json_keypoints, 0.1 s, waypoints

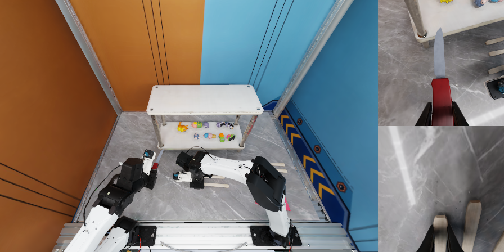R 219 23 13, 2 0 -100, 100 -6 2, 16. L 230 227 141, 66 -23 -71, -32 -95 0, 26. Camera -53 58 797, 64 0 -77, 0 -100 -1
{"right": {"points": [216.1, 22.2, 133.4, 200.7, 23.7, 13.1, 236.4, 21.5, 13.8]}, "left": {"points": [150.4, 254.2, 226.5, 222.6, 205.3, 141.0, 237.4, 248.4, 140.9]}}

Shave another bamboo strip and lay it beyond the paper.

{"right": {"points": [215.8, 20.2, 156.7, 204.5, 19.4, 36.8, 224.4, 18.2, 36.6]}, "left": {"points": [150.6, 253.3, 226.9, 226.7, 217.2, 140.9, 233.2, 236.1, 141.0]}}
